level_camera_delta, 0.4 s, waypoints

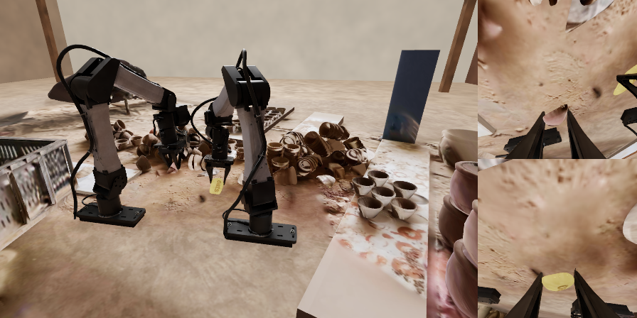R -77 449 863, -7 99 -14, 100 7 -4, 42. L -239 400 888, 12 99 -9, 93 -15 -35, 29. Camera 489, 0 39 92, 100 0 0

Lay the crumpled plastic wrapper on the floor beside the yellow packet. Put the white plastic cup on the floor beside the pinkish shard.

R507496492494502499514 L511553466498501498494
